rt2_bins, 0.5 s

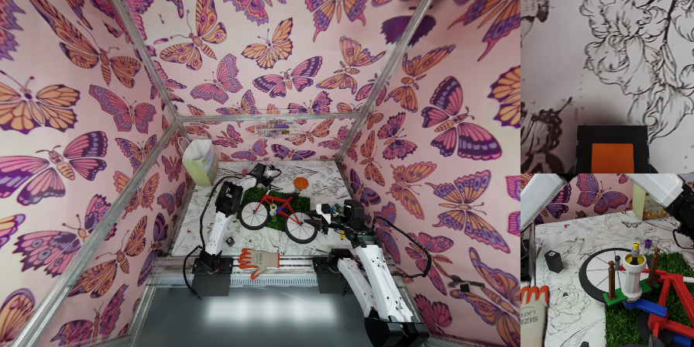R 154 -151 246, 30 92 -25, 95 -31 1, 34. L 531 -1 27, 48 -47 -74, -71 -70 -2, 36. Camera -116 49 883, 64 1 -77, 0 -100 -2

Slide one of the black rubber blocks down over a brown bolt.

0 128 128 128 128 128 128 163 142 113 181 171 85 89 255
